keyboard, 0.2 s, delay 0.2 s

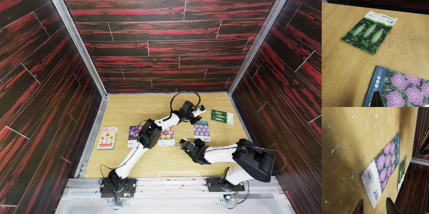R 241 852 380, 29 56 77, 21 -83 52, 30. L 279 823 550, 84 51 18, 22 -1 -98, 0. Camera 892, -1 78 63, 100 2 0

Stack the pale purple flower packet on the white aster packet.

R> d1 z2 L> r1
